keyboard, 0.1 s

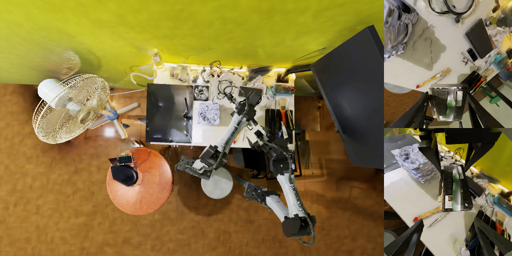R 355 1053 66, -39 62 69, 76 -21 62, 93. L 283 1048 176, 21 97 12, 76 -24 60, 65. Camera 1834, 1 100 9, 100 -1 0

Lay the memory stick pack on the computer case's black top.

R> d1 L> x40
